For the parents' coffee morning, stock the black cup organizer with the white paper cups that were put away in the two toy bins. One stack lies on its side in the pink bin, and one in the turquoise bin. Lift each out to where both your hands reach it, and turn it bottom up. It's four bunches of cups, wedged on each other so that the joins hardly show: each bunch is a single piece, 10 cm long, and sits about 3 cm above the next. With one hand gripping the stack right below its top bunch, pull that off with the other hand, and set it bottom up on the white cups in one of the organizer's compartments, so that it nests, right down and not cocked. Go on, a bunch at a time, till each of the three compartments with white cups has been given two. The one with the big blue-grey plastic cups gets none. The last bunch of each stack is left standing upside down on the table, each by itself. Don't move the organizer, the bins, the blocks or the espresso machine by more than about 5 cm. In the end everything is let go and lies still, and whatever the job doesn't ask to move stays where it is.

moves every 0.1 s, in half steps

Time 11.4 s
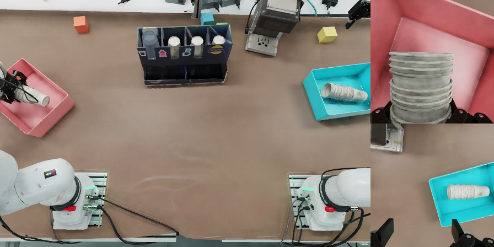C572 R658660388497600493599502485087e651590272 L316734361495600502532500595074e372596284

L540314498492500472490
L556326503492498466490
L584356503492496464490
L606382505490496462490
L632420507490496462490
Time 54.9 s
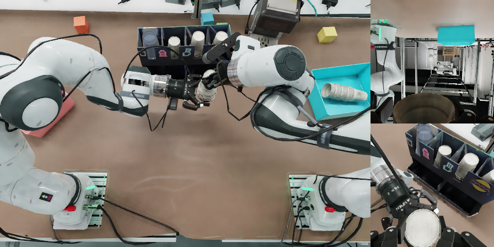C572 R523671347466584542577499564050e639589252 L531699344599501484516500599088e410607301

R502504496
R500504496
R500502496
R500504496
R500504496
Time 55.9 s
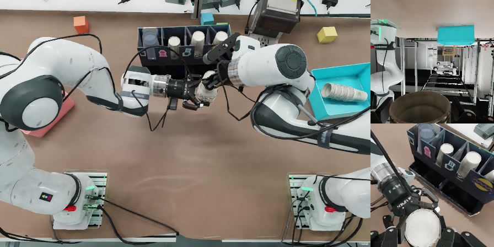C572 R524671347466585540576500565050e639589252 L531699344599501484516500599088e410607301

hold
hold
L500498498500500500460
L500498498500500500460
L500498498500500500460
L502498500500500498460
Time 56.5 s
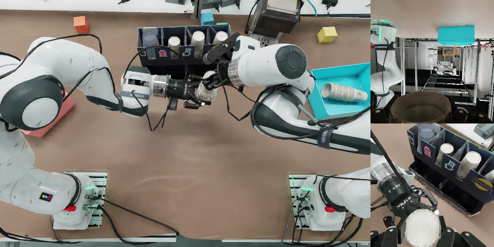C572 R524671347466585540576500565050e639589252 L531699344599501484516500599074e410607301

L502498500500500498460
L502498500500500498460
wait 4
R500482502
R500464502
R500432502
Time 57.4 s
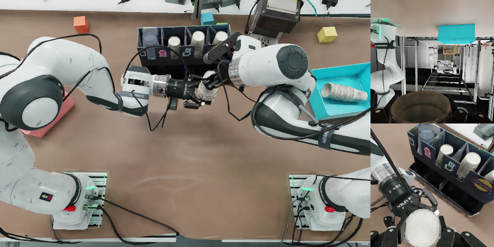C572 R524670346465585540576500565050e639589251 L531698343599499484516500599074e410607301

R500402502 L502504500
R498366504 L500510502
R492336508 L496522504500496508490
R498334530 L496528504500496508490
R507364548 L500514502
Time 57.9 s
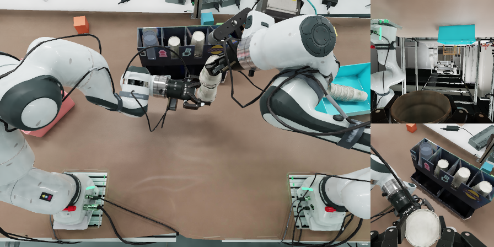C572 R524650347465584542576500565050e642589246 L531699343599500484516500599074e410607300

R519436594494498496490 L504500504
R526494634490498494490 L506496506
R528538664488498494490 L506494506
R522558680488498494490 L506494506
R518562686488498496490 L506494506
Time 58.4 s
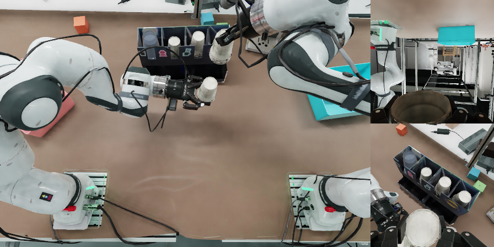C572 R533644370467585541576499565050e640589257 L531700343599501484516499599074e410607301

R514556686490498496490 L506496504
R514552686492498496490 L504496504
R516548684494498496490 L504498502
R518556676494498496490
R522566668494498494490
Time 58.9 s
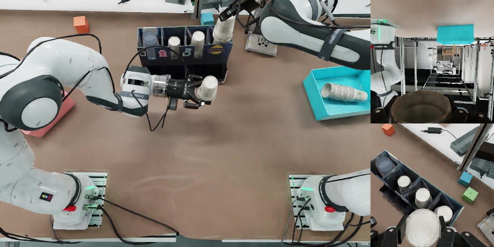C572 R538653400467586538576501565050e634594279 L531699344599500485515499599074e410607301

R516582634498498496490
R511594604502498498490
R503598568506500502490
R502596542508500502490
R504572524506500500490
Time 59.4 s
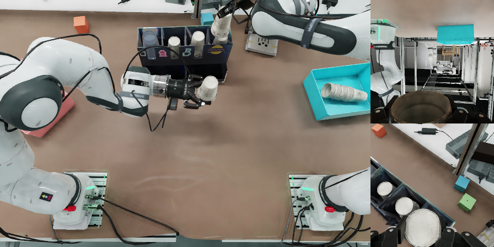C572 R539666414464585539576502565050e632600291 L531699344599500485515499599074e410607301

R508548512
R510526510
R510514510
R512514510502498494490
R510514508
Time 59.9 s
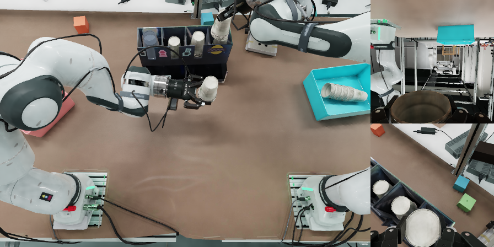C572 R540670415464584541576501565050e632600292 L531699344599500485515499599074e410607301

R504512506
R498510504
R494508502
R494504502
R496500502
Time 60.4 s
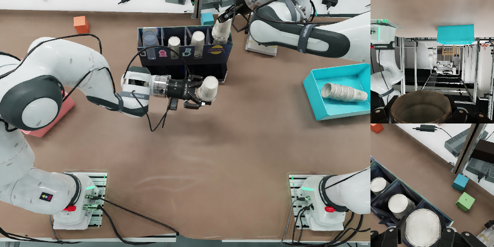C572 R541672415465585540575500566050e632601293 L531699344599500485515499599074e410607301

R498496504
R498494504
R498494504
R498496502
hold
hold
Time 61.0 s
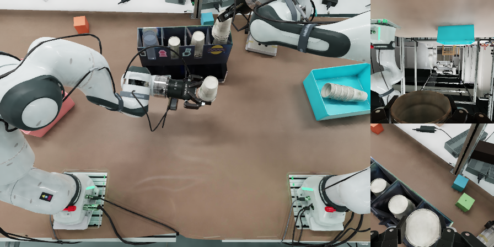C572 R541672416465585540575500566050e632601293 L531699344599500485515500599074e410607301

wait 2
R506506498
R512510496
R512508496
R510508494
R506506492
R504504490
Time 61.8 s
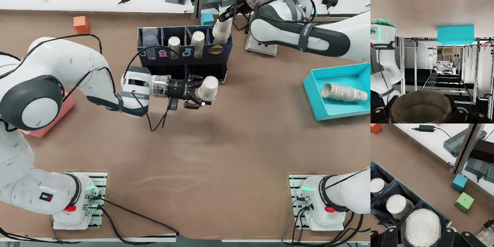C572 R541672416465585540576500566050e632601293 L531699344599500485515500599074e410607301

R504504490
R506504490
R506504492
R506502492
R504498492
R504496492
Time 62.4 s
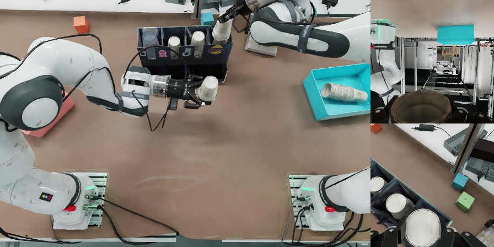C572 R542674416465585540576500566050e632601293 L531699344599500485515500599074e410607301

R504494494
R504494494
R502496496
hold
hold
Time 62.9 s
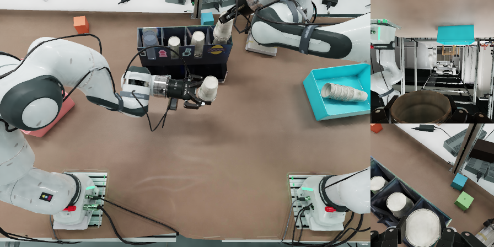C572 R542673415465585541575499566050e633600292 L531699344599500485515500599074e410607301

hold
hold
R498508502
R498514502
R498518502
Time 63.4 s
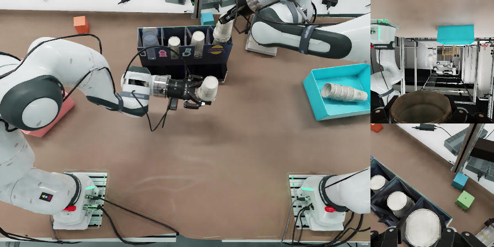C572 R542674415465585540575500566050e633600292 L531699344599500485515500599074e410607301

R498520504
R498522506
R498518508
R496520508
R494522510
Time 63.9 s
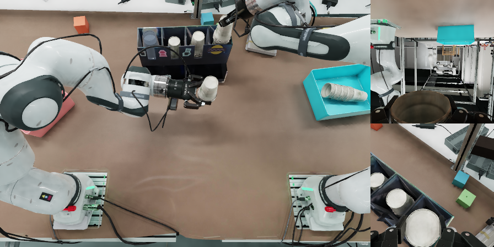C572 R543676414465585540575500566050e633600292 L531699344599500485515500599074e410607301

R494524510500500498490
R494526512
R492528512
R492528512
R492528514
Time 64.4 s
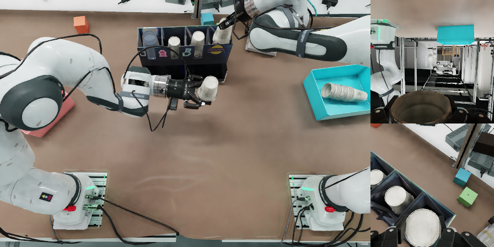C572 R543679413465585539575500566050e632601293 L531699344599500485515500599074e410607301

R492524514
R492524514502500496490
R492524512
R492526512502500494490
R492528514504500494490
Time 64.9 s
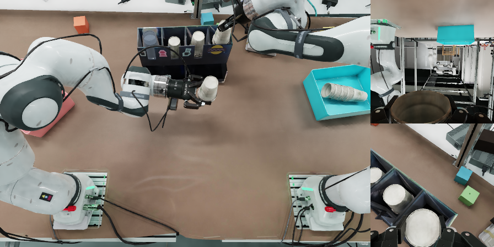C572 R542682413465586538575501566050e632601294 L531699344599500485515500599074e410607301

R492530514504500494490
R492532514504502494490
R492532514504502494490
R492526512504502494490
R492526512504504496490
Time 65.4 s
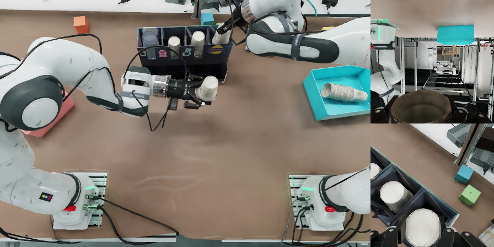C572 R542686414466586538574500567050e631602295 L531699344599500485515500599074e410607301

R492526512502504496490
R494528512502504496490
R494530512502504496490
R494526514504504496490
R494528512504504496490
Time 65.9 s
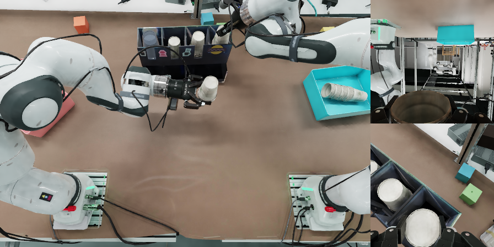C572 R542689413467586538574499567050e631603296 L531699344599500485515500599074e410607301

R494528512504504496490
R494528512504504496490
R494530512502506498490
R494524512502506498490
R494518512502506498490
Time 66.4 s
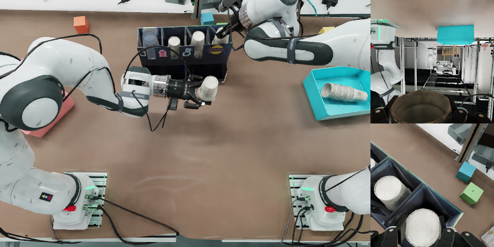C572 R542692414467586538574499567050e630604297 L531699344599500485515500599074e410607301

R494514510502504496490
R494514510502504496490
R494514510502504496490
R494514510
R500500500500500500490
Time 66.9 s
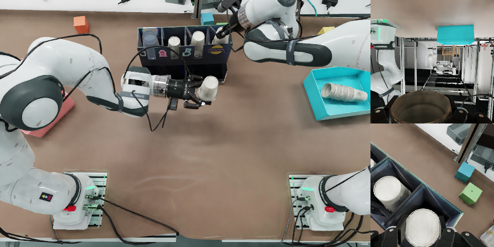C572 R542692414468586539574497567050e630604297 L531699344599500485515500599074e410607301

hold
hold
hold
R500500500500500500515
R500500500500500500515
R500500500500500500515
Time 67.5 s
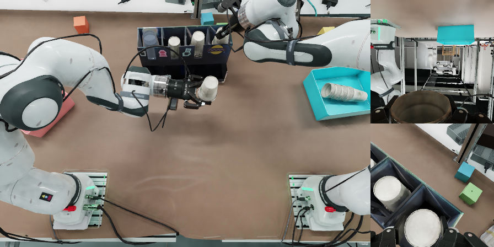C572 R542692414468586539575497567061e630604297 L531699344599500485515500599074e410607301

R500500500500500500509
hold
hold
hold
hold
hold
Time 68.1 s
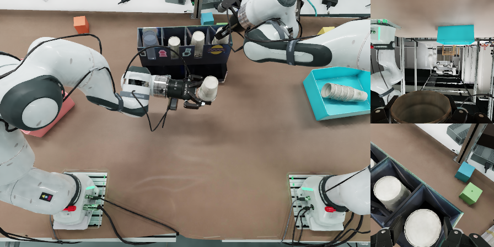C572 R542692414468586539574498567065e630604296 L531699344599500485515500599074e410607301

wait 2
R502474500
R502450500
R502410494
R502380486
R495372448492500494522
R485380412486500490522
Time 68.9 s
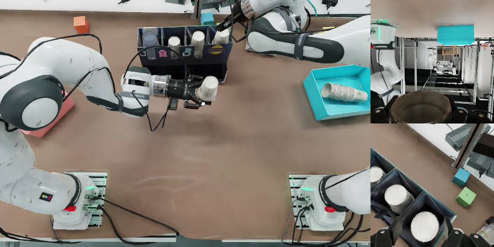C572 R541678411469587539574496567072e632600292 L531699344599500485515500599074e410607301

R473404372480502488520
R464426348476504488508
R460446334474504486500
R460458330474504486500
R464470330476504486500
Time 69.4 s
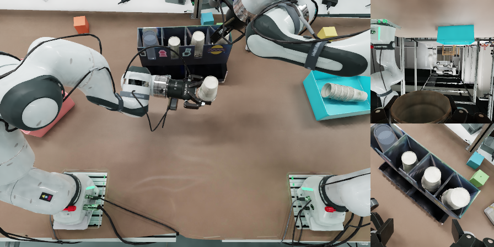C572 R534666384479594527574497568087e632595280 L531699344599500485515500599074e410607301

R466476330476506484500
R468486328476506484500
R470492328474506484500
R474512350478504486500
R479530374480504490500
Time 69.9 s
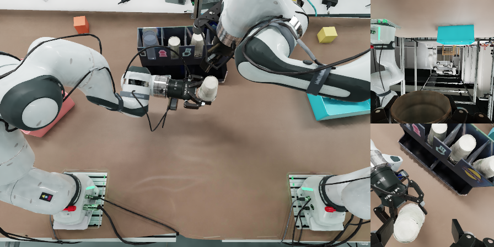C572 R527665354490598515574498567087e631593272 L531699344599500485515500599074e410607301

R487554414486504494500
R497574444488504498500
R500582468492504500500
R498582482494504504500
R496556486496504504500
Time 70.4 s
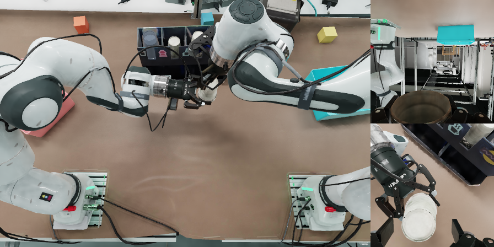C572 R526679346493599510574498567087e630593272 L531699344599500485515500599074e410607301

R496528490496504504500
R496506494
R494494496
R494494496
R494494496
R494494496
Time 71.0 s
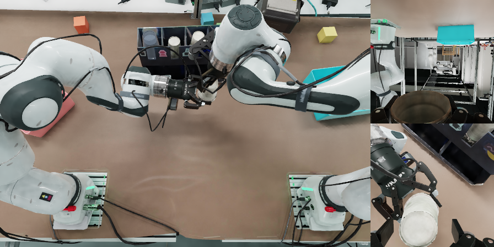C572 R526682346493599510575499566087e629593272 L531699344599500485515500599074e410607301

R496494494
R496494494
R498494496
R498494496
R500496498
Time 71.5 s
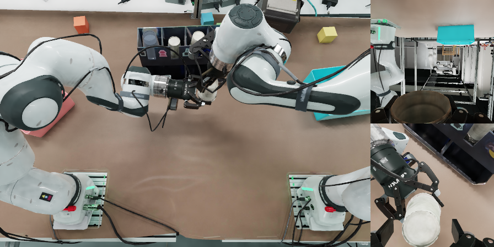C572 R526681345492599509576500565087e629593272 L531699344599500485515500599074e410607301

hold
hold
hold
hold
R502500500500500500460
R502500500500500500460
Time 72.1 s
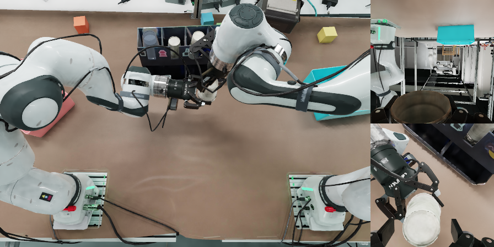C572 R526681345492599509576500565085e630593272 L531699344599500485515500599074e410607301

R502500500500500500460
R502500500500500500460
R500500500500500500460
R502502500500500498460
R502502500500500498460
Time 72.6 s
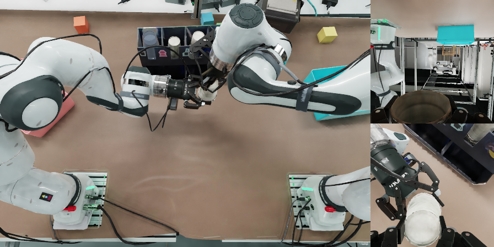C572 R526681345492599509576501565051e630593272 L531699344599500485515500599074e410607301

R502502500500500498460
hold
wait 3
L500500500500500500514
L500500500500500500514
L500500500500500500514
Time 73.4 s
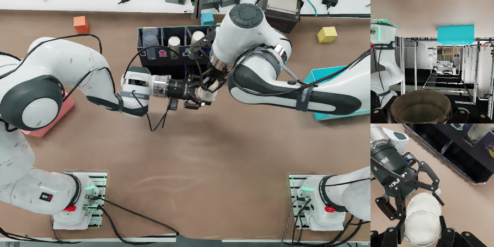C572 R526681345492599509576500565051e630593272 L531699344599500485515500599083e410607301

L500500500500500500511
R496498504
R496498506
R496498506
R496498506
R496498506
R496498504
R496500504
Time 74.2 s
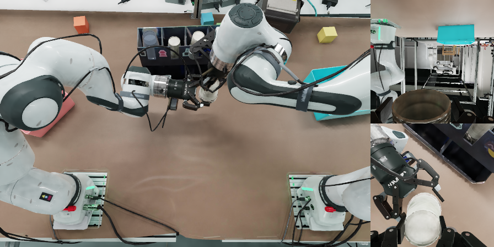C572 R526681345493599509576500565051e630593272 L531699343599500485515500599088e410607301

R522502498 L478500504
R548502495 L456500508
R578522499500506502490 L434492509
R606542501500512502490 L416484509
R606582515498524502490 L414466507
R598616529494534500490 L416454503
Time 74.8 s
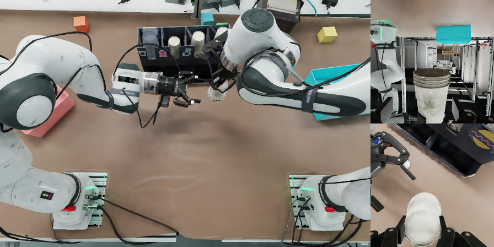C572 R538688349495599510581498559051e632592270 L521697347599500485515499599088e406604299

R582642535492542502490 L428444499
R566656541492546500490 L436442495
R550656539494540500490 L456458492
R536650532496532500490 L470476490
R524640522496520500490 L482492490
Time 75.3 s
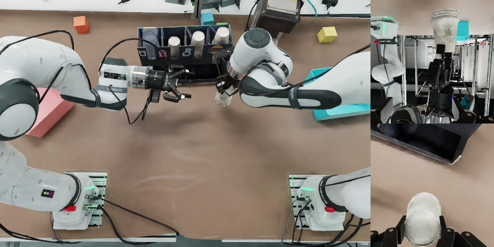C572 R548715356498600508593499537051e630595279 L513689348599500485515499599088e402599292

R520632516498510500490 L488500492
R516608508 L490502494
R512588502 L492500496
R510564498 L492500498
R508548496 L494498498
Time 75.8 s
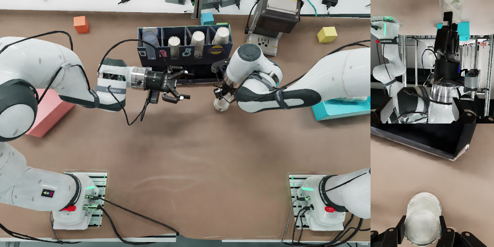C572 R549734358498600507594500535051e626601290 L512689347599500485515500599088e402599291

R508538494
R510536494
R510528494
R510520494
R512514494
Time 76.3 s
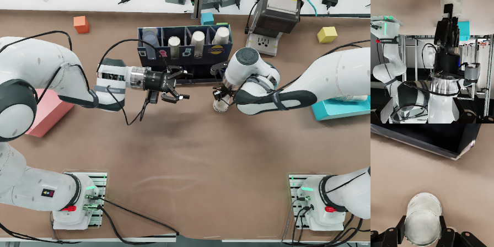C572 R549737358498600507594500535051e625602292 L511689347599500485515500599088e401599291

R512514494
R512514494
R512514494
R512514494
R512514494
R512514494500502500528
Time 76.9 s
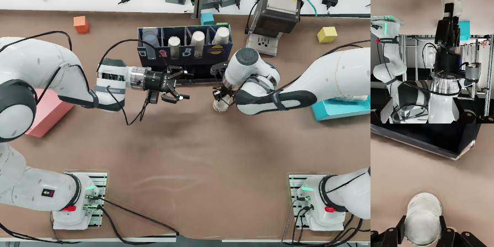C572 R549737358498600507594500535051e625602291 L511689346599500485515500599088e401598291

R512514494500502500528
R512514494500502500528
R512512494500500500520
R508506496500500500509
R504498498
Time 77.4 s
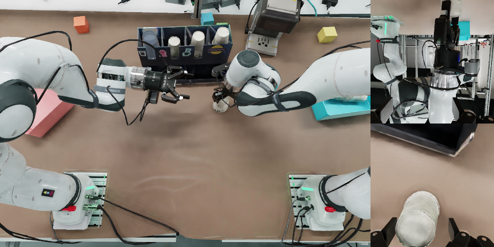C572 R550740357498600507594500534078e625602292 L511689346599500485515500599088e401598291

R500494500
R500494500
R500494500
R500494500
R500494502
R502494502
R502466500 L502496502508506504500
R502438500 L502492502514510508500
R504388498 L502482504530520516500
R504350492 L502470506542528522500
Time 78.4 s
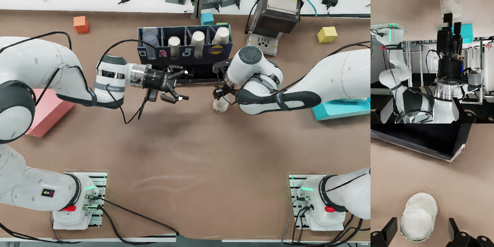C572 R550734359498600509594499534078e626601289 L511689345598505480520495598088e401598290

R530336486494508502508 L504462510552534529500
R558340485494516504508 L506458510556538531500
R610388485492536504508 L508458510558538531500
R650438484490552506500 L512460506558540531500
R678480482488562506500 L514464504558540531500
